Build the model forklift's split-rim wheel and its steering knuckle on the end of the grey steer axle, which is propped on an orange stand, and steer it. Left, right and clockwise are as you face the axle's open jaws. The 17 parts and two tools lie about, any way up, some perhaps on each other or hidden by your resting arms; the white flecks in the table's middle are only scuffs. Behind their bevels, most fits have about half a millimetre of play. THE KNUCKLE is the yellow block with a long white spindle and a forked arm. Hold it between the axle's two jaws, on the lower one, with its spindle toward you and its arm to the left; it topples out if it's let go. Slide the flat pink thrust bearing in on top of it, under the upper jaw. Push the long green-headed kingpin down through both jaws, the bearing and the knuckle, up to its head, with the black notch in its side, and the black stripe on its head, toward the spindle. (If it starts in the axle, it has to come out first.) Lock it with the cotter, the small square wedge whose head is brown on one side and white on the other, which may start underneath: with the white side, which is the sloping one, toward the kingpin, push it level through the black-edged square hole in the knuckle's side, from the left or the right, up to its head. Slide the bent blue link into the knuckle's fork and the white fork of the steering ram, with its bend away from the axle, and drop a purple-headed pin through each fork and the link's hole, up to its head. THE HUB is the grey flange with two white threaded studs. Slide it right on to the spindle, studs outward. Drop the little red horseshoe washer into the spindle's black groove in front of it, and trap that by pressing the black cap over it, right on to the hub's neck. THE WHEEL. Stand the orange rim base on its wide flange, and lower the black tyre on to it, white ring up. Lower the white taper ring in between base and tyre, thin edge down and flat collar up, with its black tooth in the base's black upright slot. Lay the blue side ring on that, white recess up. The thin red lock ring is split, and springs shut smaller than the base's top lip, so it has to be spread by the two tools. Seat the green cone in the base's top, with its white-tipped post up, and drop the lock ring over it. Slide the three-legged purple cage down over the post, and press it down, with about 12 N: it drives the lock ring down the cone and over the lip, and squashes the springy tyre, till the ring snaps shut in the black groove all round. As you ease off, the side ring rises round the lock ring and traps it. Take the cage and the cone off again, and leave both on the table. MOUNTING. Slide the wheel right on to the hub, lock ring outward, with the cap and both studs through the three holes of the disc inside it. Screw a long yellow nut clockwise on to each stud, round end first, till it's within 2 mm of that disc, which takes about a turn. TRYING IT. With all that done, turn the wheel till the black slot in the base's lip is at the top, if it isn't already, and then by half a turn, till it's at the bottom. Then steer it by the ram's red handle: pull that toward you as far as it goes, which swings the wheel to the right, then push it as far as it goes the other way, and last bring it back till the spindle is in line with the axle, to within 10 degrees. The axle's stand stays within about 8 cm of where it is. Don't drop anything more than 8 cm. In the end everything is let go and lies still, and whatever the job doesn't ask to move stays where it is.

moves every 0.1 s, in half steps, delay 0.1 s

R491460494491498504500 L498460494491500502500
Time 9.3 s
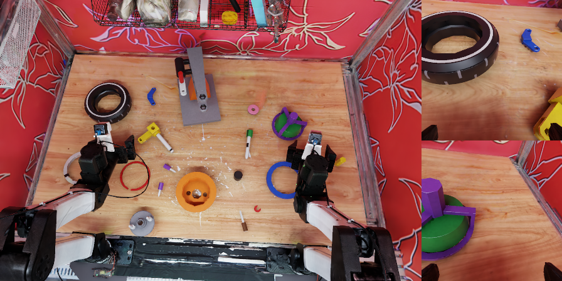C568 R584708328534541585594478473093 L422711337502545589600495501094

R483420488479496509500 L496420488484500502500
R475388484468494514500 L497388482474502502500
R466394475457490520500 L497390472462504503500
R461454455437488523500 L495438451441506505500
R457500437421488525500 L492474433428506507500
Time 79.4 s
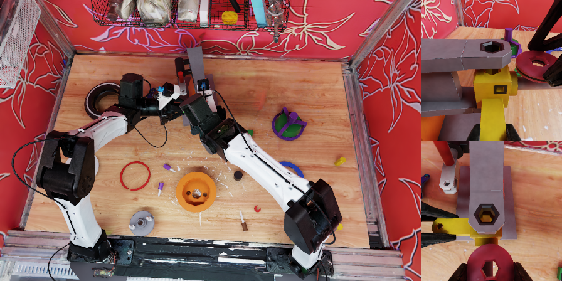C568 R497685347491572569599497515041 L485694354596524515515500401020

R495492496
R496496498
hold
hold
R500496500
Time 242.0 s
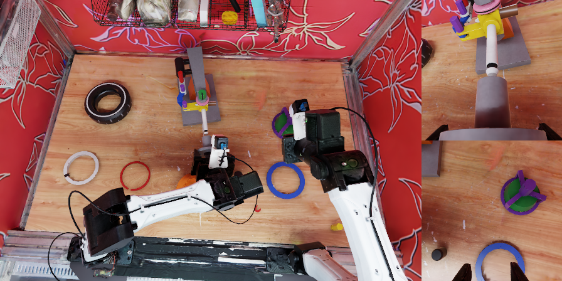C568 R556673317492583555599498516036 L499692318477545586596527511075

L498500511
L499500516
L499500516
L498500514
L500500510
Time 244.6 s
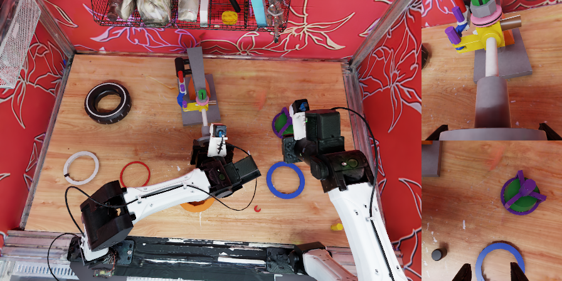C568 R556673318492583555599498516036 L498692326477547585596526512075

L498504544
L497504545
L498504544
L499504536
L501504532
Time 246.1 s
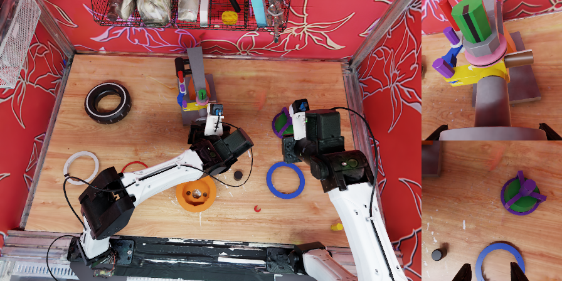C568 R556673318492583555599498517036 L496692341477547585596527511075

L503504508
L503502508
L502502503
L502502503
L502502503
hold
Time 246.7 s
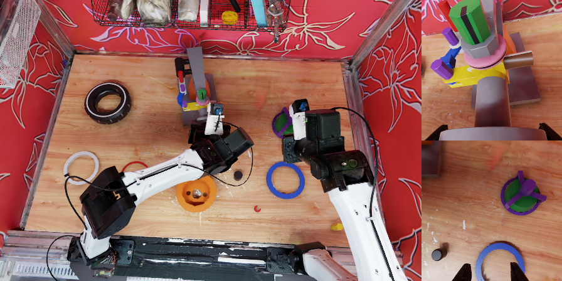C568 R556673318492583555599498517036 L497692342477547586596527511075

hold
hold
hold
L501500502500500497518
L501500502500500497518
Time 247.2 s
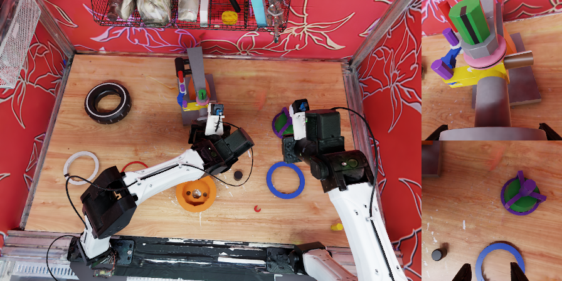C568 R556673318492583555599498517036 L497692342477546586596527511078

L500500500499500498511
L497504492
L496504491
L496506491495500504500
L496506491496500505500
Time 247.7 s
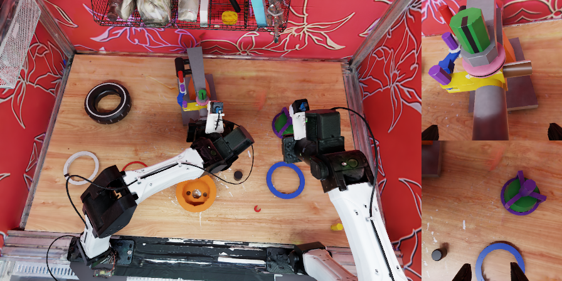C568 R556673318492583555599498517036 L497691343478545586596524513092

L497506492
L500504493
L499502496
hold
hold
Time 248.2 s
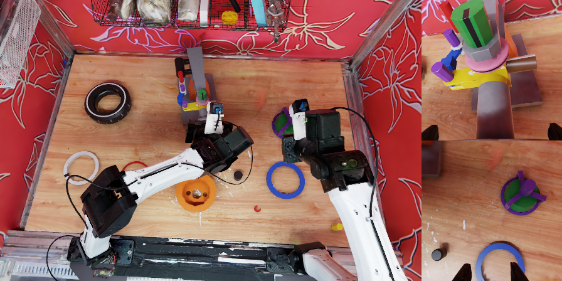C568 R556673318492583555599498517036 L496692342476546586596527512092

hold
L509488478
L514478459500502500500
L519466443
L518458434
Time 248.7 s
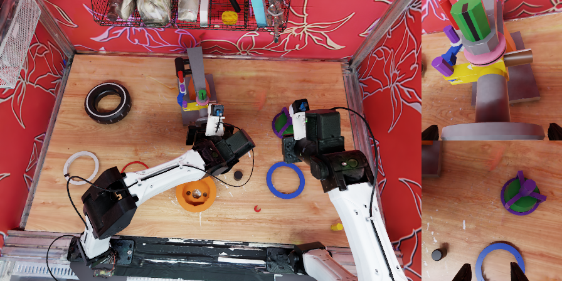C568 R556673318492583555599498517036 L498692339477547585596527511092

L509450436
L501444439
L463444458496496498500
L429446476488496497500
L409450486482498496500
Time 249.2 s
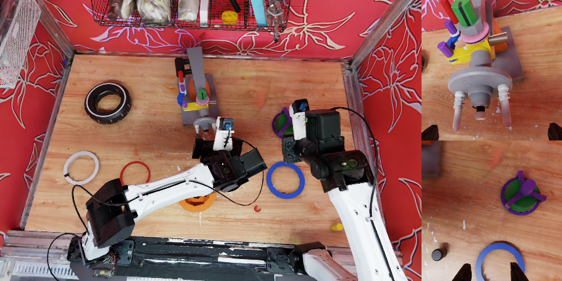C568 R556673318492583555599498517036 L502687327479548585596527509092

R497508492499490498500 L397458500477500493500
R494514485498480494500 L400472508474504495500
R491522479497472490500 L404488510470508497500
R493522480497476492500 L438494504476510498500
R492522476497474492500 L442496504478512497500
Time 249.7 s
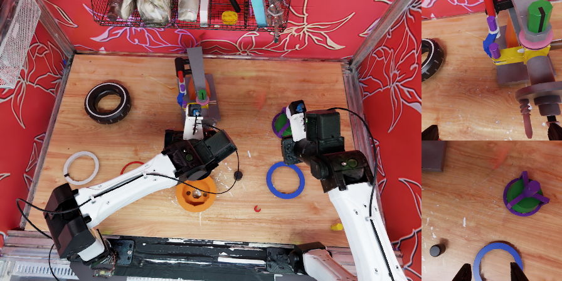C568 R555674317490584553597496524036 L482680330478560577597524510092

R491520474498472491500 L439496506476514495500
R490526470497468490500 L423494511474514495500
R492522473497474492500 L438488512481510495500
R491522474496472491500 L443486508480514493500
R489524473496470491500 L441492505476516495500
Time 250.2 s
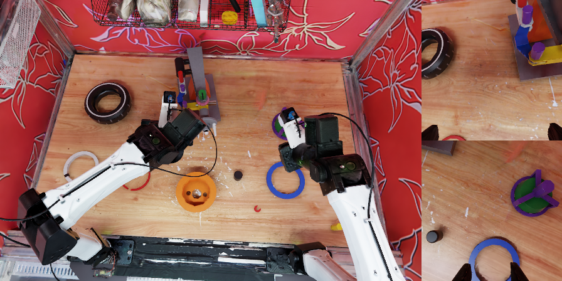C568 R554677314486585550592492539036 L468679333480570569597522506092

R487528467494466489500 L428494504472518493500
R490526467496472491500 L437492503479514496500
R488528464494466489500 L470494493488514497500
R486534458492458486500 L499496486492514499500
R484542452491450484508 L506498485496512498500
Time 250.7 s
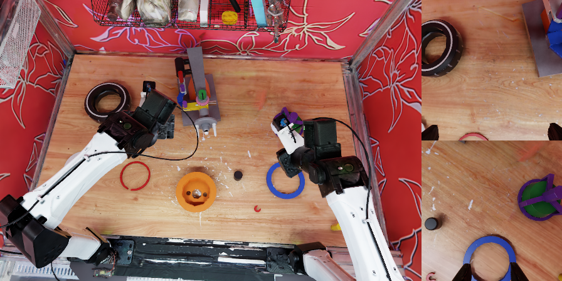C568 R552680312483587547583486555036 L457678336483578560598520501092

R482548446488446481508 L506494488499510498500
R481548442488444481505 L506492491499508498500
R479544443488442481500 L504492492500508497500
R482544443489442483500 L501492492500506497500
R482546443489442483500 L501492494
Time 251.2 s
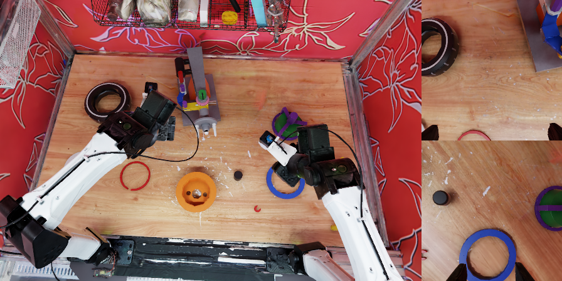C568 R550687307480590538561481577044 L457679335486579559598519498092

R482548441488442481500 L502496499
R481548439488442481500
R482546441488442481500
R485546441487442480500
R488548441485444481500
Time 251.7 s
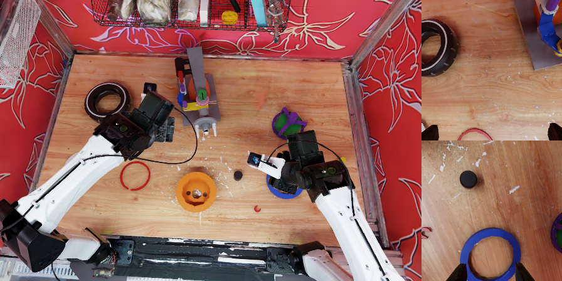C568 R546693300479593529529478593044 L457678334487579560598519496092

R490550440484444479500
R494554439483446478500
R494554439483444475500
R497554440483446475500
R500554440485446474500
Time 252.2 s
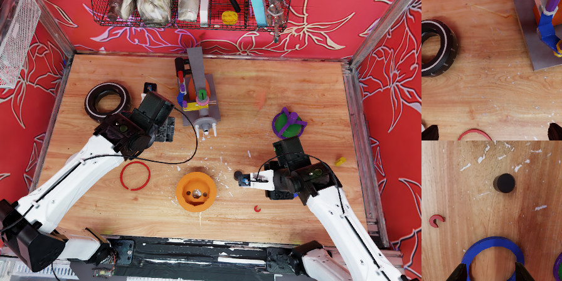C568 R541699295480596520494478597044 L457678335488579560598518496092

R504554439485446474500
R504552439485446474500
R504550442485446474500
R505548444486450475500
R511538454487462480500
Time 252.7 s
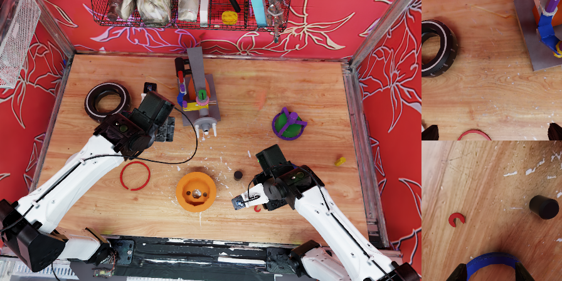C568 R538707288487599511460484590044 L457678335488579560598518496092

R513534458488468481500
R513530460488472481500
R511532459488472481500
R514530462488476484500
R517528462488478484500
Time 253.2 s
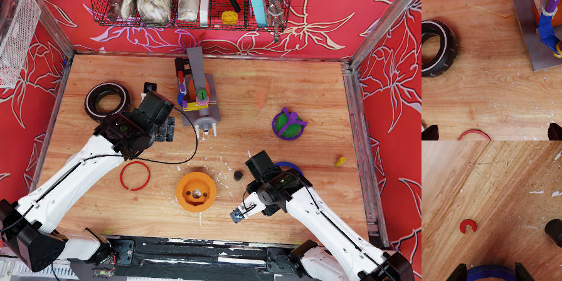C568 R537711284492599507442489581044 L457678335488579560598518496092

R517526462489480483500
R515528461489478483500
R517526462488480484500
R520522467489488486500
R520518470490492487500
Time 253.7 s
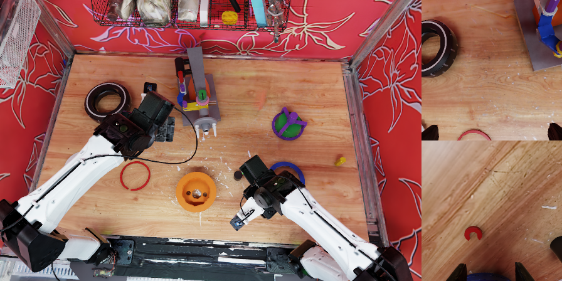C568 R536713282495600506433492573044 L457678335488579560598518496092

R521516471489496488500
R521514471489496488500
R521514471489496488500
R521512471490498490500
R519512473490498490500
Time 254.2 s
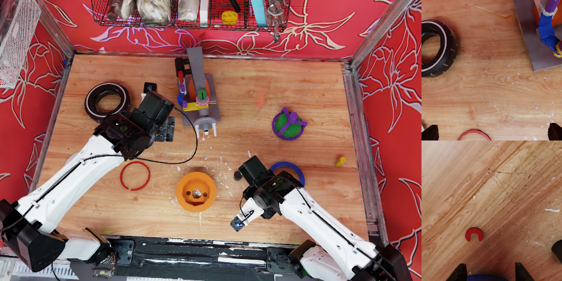C568 R536714281496600506431493572044 L458678335488579560598518496092

R516508478491498492500
R510502487494500495500
R505500494
hold
hold
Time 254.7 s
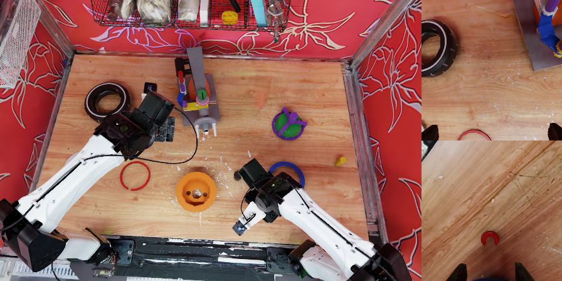C568 R538715278500600501430499572044 L458678335488579560598518496092

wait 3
R500516503
R500528503
R500534503
R496532505
R493526510505498504500
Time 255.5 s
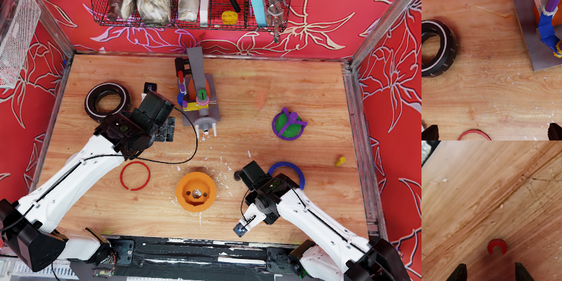C568 R539719277502600499430502572044 L458678335488579560598518496092

R493524510505498504500
R493522510505498504500
R494520509505500504500
R494520509505500504500
R494520509
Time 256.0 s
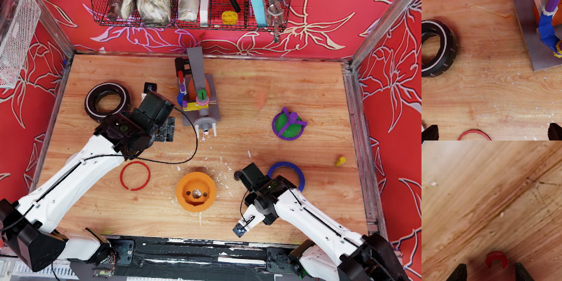C568 R539723277502600499430502571044 L458678335488579560598518496092

R494514509
R494508509
R496504508
R498504507
R496504505
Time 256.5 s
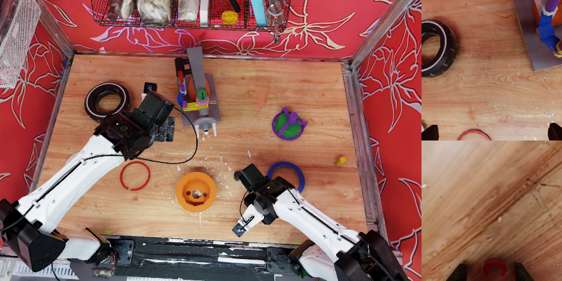C568 R539725278501600500430501571044 L458678335488579560598518496092

R498502504
R498500504
hold
hold
R500500500500500500460
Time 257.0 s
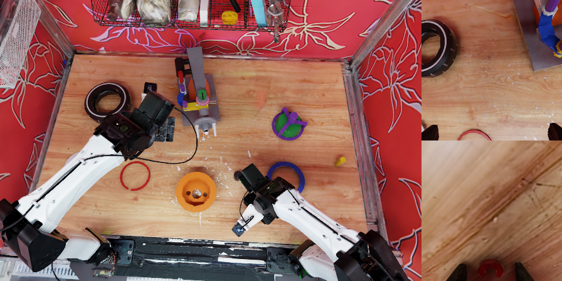C568 R538725278500600501430499571044 L458678335488579560598518496092

R502500499500500500460
R502500499500500500477
R502500499500500500481
R502500499500500500481
R502500499500500500481
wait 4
R498470501501502502490
R496442505501504504490
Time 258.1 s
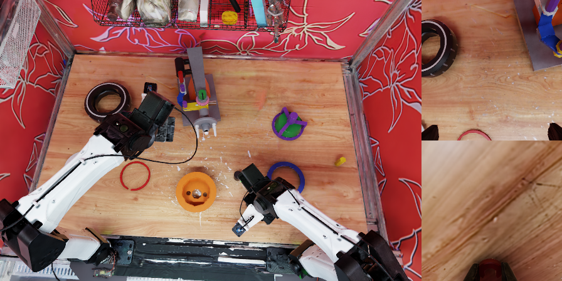C568 R538725278500600501430499571021 L458678335488579560598518496092

R486416515505514514490
R475400527508520524490
R467406530509528531490
R465416527505532536490
R459426529506536541490
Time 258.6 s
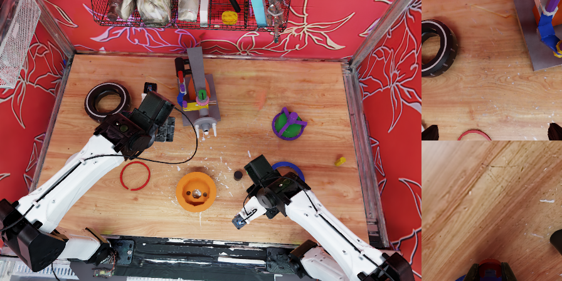C568 R536711283490599509437487577021 L458678335487579560598518496092

R454428532507536542490
R449428536509538546490
R445426544513538548490
R445426550516538551490
R443424554519538551490
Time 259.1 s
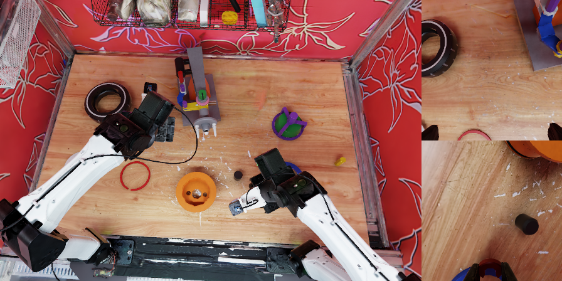C568 R532702288473595517460473587021 L457678335487579560598518496092

R441422558520538553490
R440422560520538553490
R442426559518538554490
R442430556518538554490
R444434555518538554490
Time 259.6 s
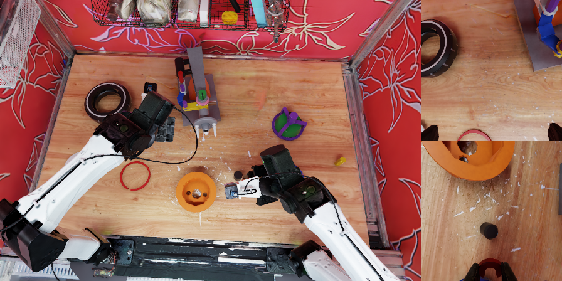C568 R525693296458584533488458590021 L457678335487579560598518496092

R444432555518538554490
R444430558521538554490
R446428561521540554490
R450428563524542555490
R453424563524542555490
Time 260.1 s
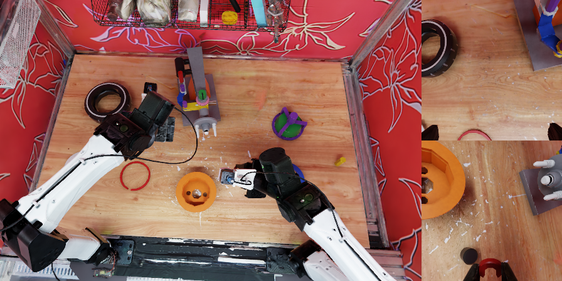C568 R519688302449570549519454586021 L457678335487579560598518496092

R453424563527542555490
R454420565528542557490
R455424567529544558490
R458428567526544558490
R458432567526544558490
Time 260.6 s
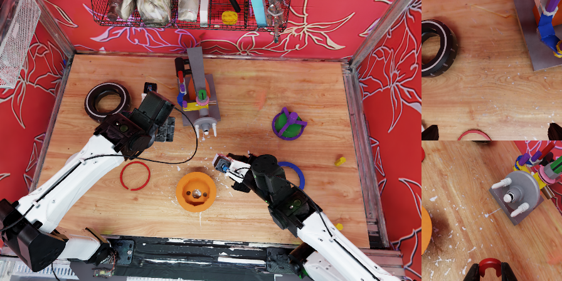C568 R513685310448553567549454574021 L457678335487579560598518496092

R460430566528544559490
R461430565529544561490
R464430562530546563490
R466434558531546564490
R468436557531546564490
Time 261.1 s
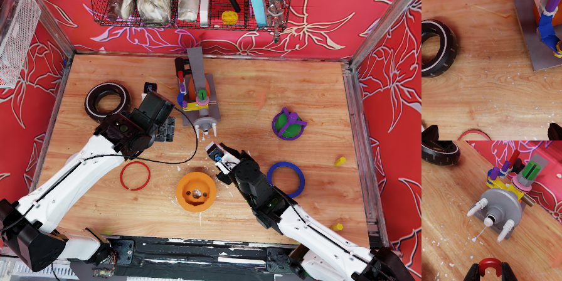C568 R506685319456537582573461556021 L457678335487579560598518496092

R471442555532546566490
R473444553532544566490
R482436539528534557490
R484432535527530555490
R483426533528526554490
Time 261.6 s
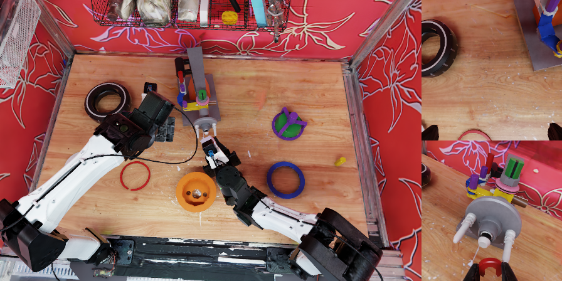C568 R502690326471523593590472535021 L457678335487579560598518496092

R477438533527524552490
R480450523523518543490
R483450518520516540490
R483446518521514537490
R481452517519512535490
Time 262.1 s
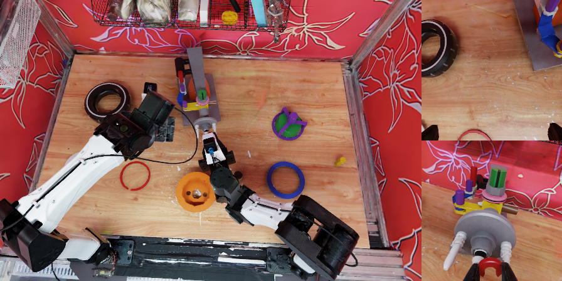C568 R501689330480513597596483522021 L457678335487579560598518496092

R479462516518512534490
R481466515515512534490
R480468510515508529490
R484470509511504524490
R486474505510502520490
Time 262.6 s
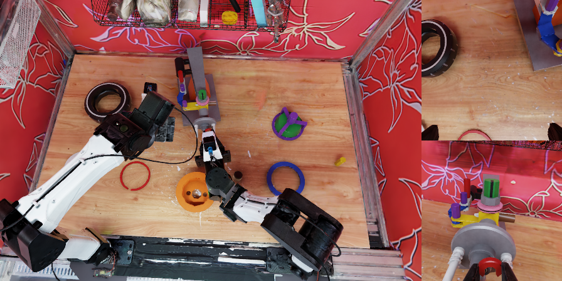C568 R499688332486506599598491515021 L457678335487579560598518496092

R486474505509502518490
R486474505508502517490
R486474505508500517490
R488474501506500515490
R492480499506500511490
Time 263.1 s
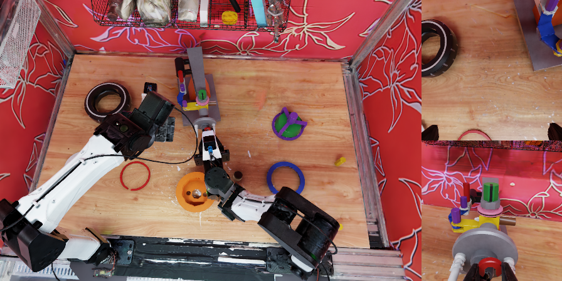C568 R498686333487503599599495514021 L457678335487579560598518496092

R494486499505500506490
R498494501
hold
hold
hold
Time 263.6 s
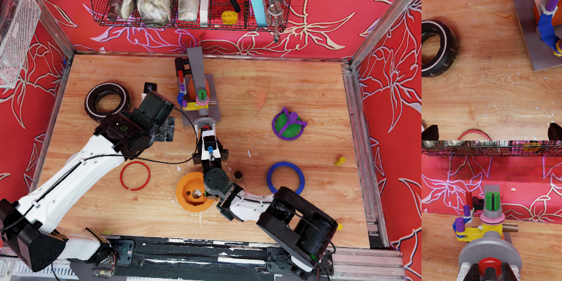C568 R497684332486500599599499514021 L457678335487579560598518496092

R497504500497504500490
R496504501498508501490
R494508499497510502490
R494514499496510501490
R499514498496508498490
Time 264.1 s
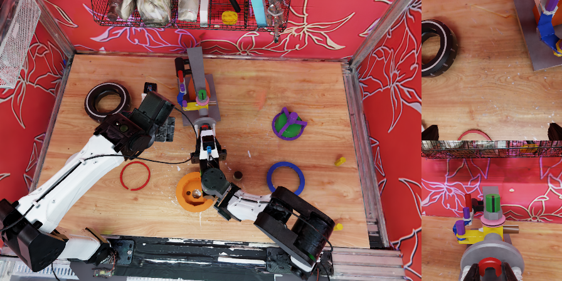C568 R496684333489500599599501511021 L457678335487579560598518496092

R502512499496506498490
R502510499
R500510500
R499510498
R497510500
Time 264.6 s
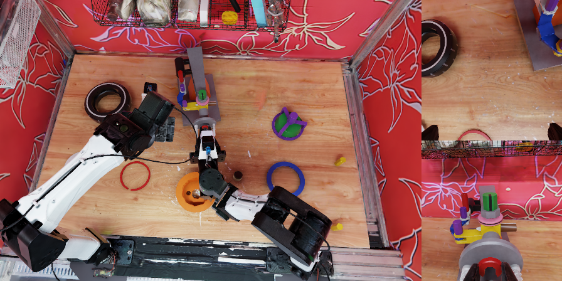C568 R497684333493500600600502507021 L457678335487579560598518496092

R499510498
R499506498
hold
hold
hold
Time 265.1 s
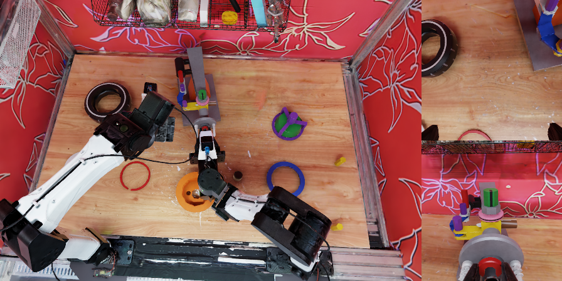C568 R497685332493502600600500507021 L457678335487579560598518496092

R500506500
R500512500
R500512500
R500512500
R502508499
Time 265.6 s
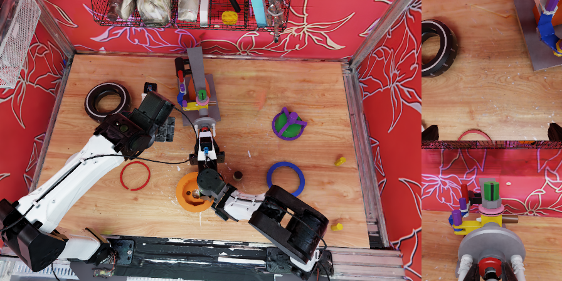C568 R496688333493503600600498507021 L457678335487579560598518496092

R502506499
R502510499
R502516499
R502518499
R502516499
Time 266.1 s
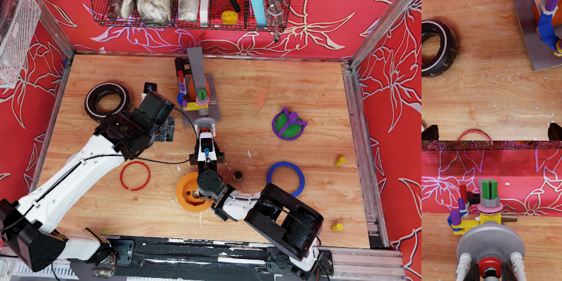C568 R497689333494501600600501506021 L457678335487579560598518496092

R502514499
R502514499
R502514499
R502514499
R502514499
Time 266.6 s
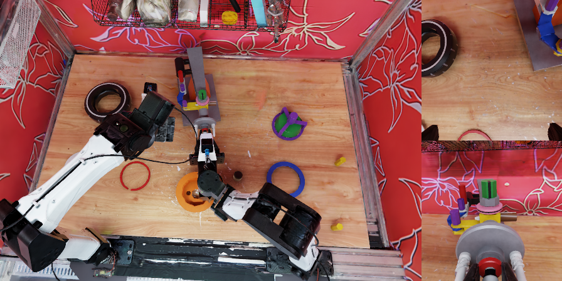C568 R497689333494500600600502506021 L457678335487579560598518496092

R502514499
R502512499
R500510497
R502500499
hold
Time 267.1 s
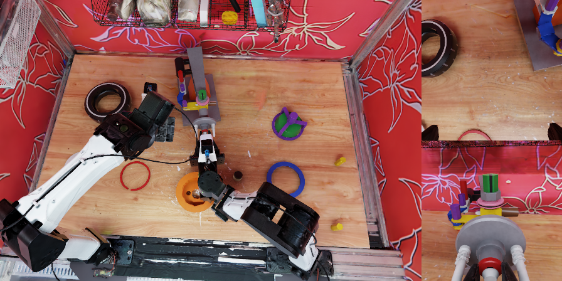C568 R496691332493501600600500507021 L457678335487579560598518496092

hold
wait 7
R500496500500500500514
R500496500500500500507
R500496500501500502505
R500492500
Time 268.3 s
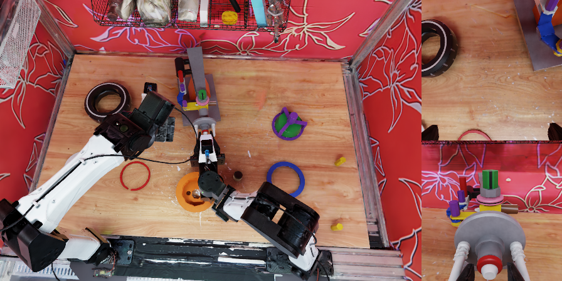C568 R497692332493503600600499507029 L457678335487579560598518496092

R498490501
R498490501
R498490501
R498490501
R498490501
R498492501
R500494500
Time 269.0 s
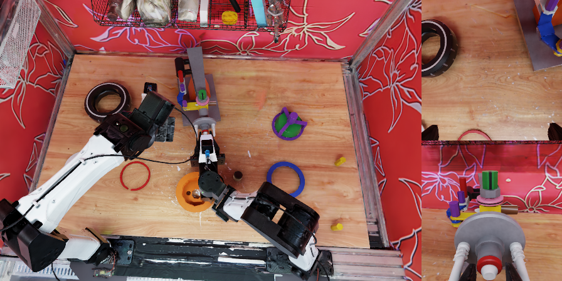C568 R497692332493502600600499507027 L457678335487579560598518496092

R500494500
R500496500
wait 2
R501498474
R503498450
R527496437492500499500
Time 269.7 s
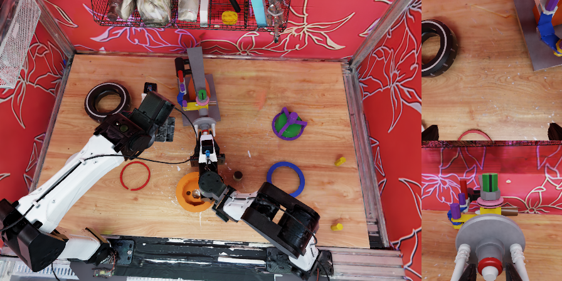C568 R497691331492501600600500508027 L457678335487579560598518496092

R557494439482504499500
R563494460479508499500
R572502473472510496500
R576524478464508489500
R567546482467508483500
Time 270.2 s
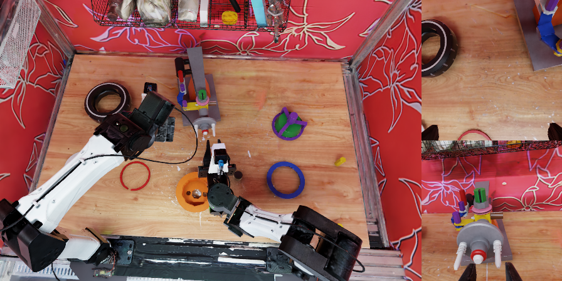C568 R504682321492506599599508508027 L457678335487579560598518496092

R566546485465506484500 L528494487496512501500
R564550484461504482500 L555488476491524502500
R564548484463502481500 L564484472488528501500
R573536480461502485500 L574484469487534500500
R576538478456502485500 L575490463483538501500
